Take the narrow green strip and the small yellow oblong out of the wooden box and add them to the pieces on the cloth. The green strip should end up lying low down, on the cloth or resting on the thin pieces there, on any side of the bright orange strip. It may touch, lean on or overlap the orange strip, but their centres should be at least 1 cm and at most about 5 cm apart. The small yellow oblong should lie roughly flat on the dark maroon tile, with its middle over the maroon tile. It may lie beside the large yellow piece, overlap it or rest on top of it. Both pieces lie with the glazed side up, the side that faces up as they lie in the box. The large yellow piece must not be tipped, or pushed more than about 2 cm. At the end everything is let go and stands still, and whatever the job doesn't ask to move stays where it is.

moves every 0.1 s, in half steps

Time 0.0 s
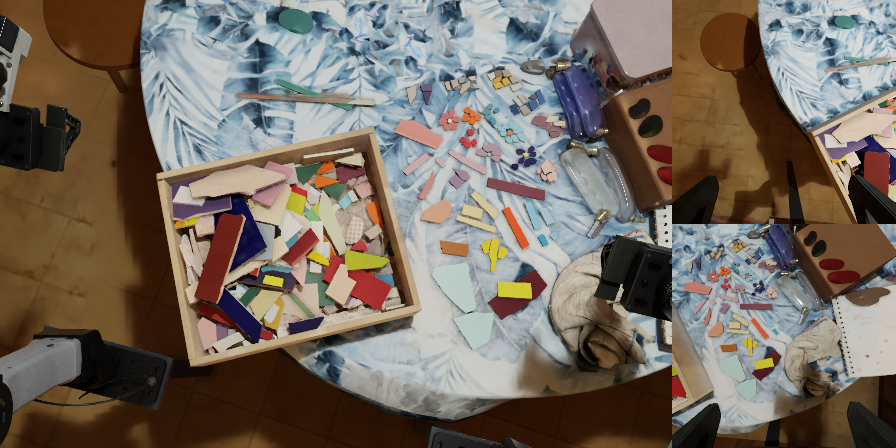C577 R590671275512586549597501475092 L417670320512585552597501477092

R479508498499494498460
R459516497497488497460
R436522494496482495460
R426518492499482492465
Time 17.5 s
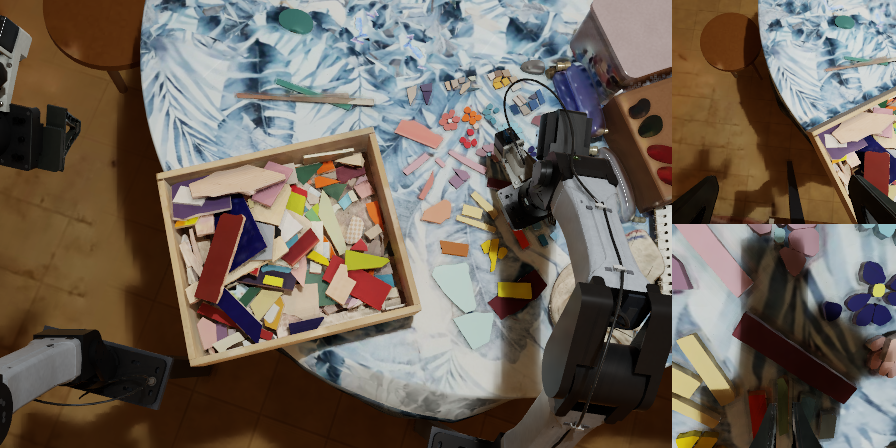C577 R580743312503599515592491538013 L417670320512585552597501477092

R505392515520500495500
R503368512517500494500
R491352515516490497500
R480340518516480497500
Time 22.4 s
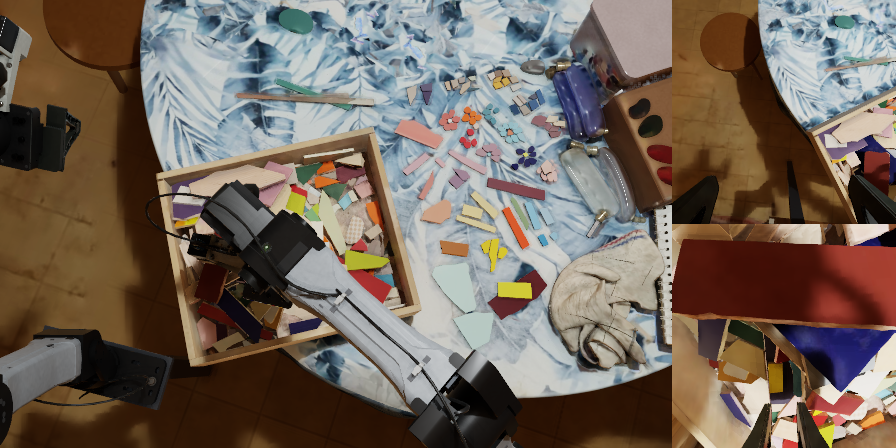C577 R482720283484599506524498597019 L417670320512585552597501477092

R497504497
hold
hold
hold
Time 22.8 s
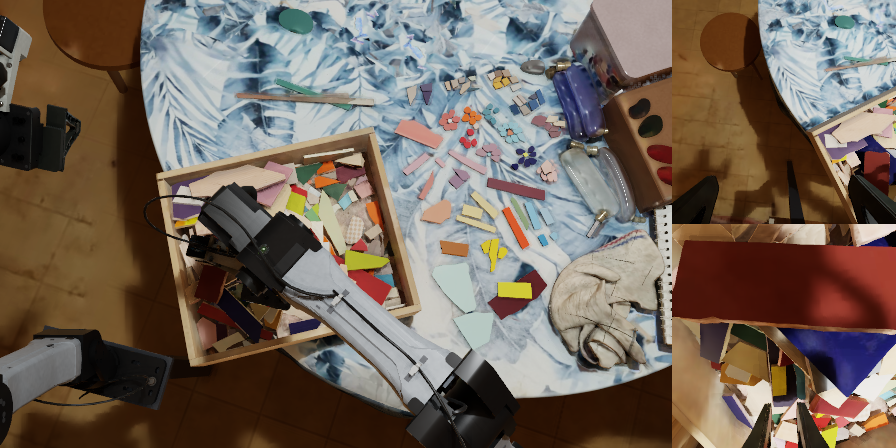C577 R481721283485599505525499597019 L417670320512585552597501477092

hold
R500506500
R499512498499500498500
R500516496497500497500
R498518496496500495500
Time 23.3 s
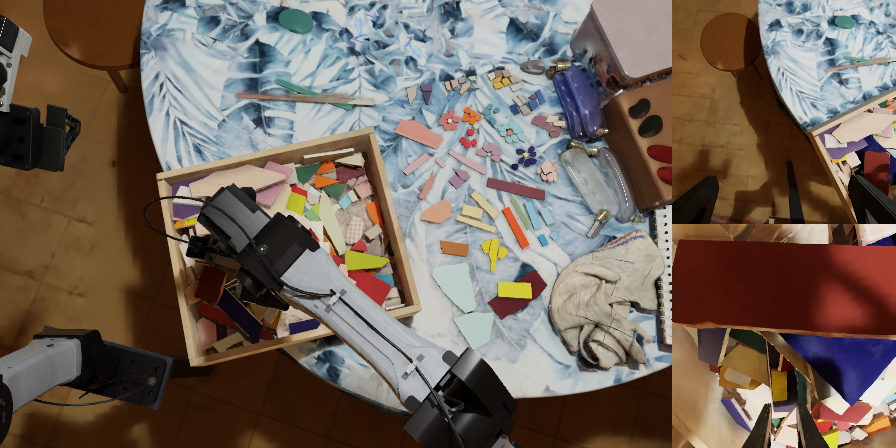C577 R481722283485599505525499597019 L417670320512585552597501477092

R498518496496500495500
R499514498
R499508498497500497500
R499508498
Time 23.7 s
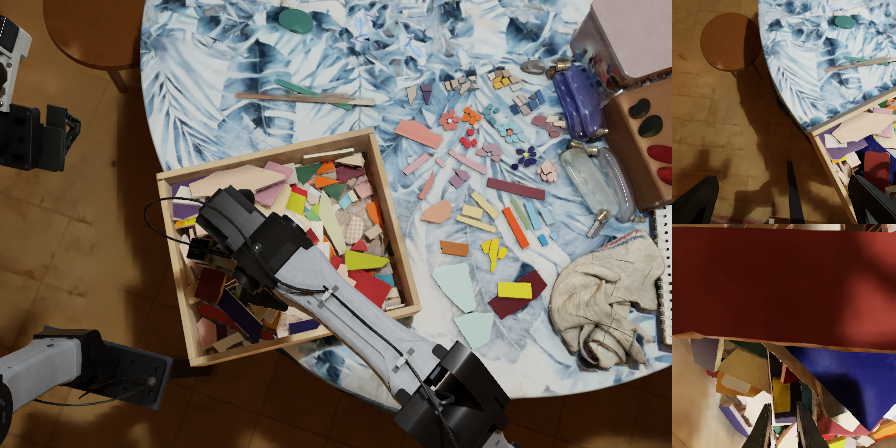C577 R481725282487599503525500597019 L417670320512585552597501477092

R499512498497500497500
R499514498497498497500
R499512498497498497500
R499512498497498497500
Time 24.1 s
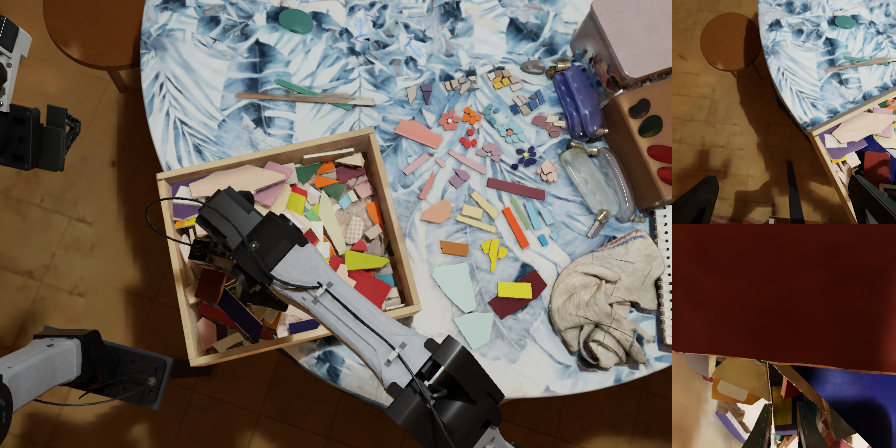C577 R481728282489599501525502597019 L417670320512585552597501477092

R499512498497498497500
R499512498497498497500
R500500500500500500500
hold
R500498500
R502496499
hold
R500498500500500500489
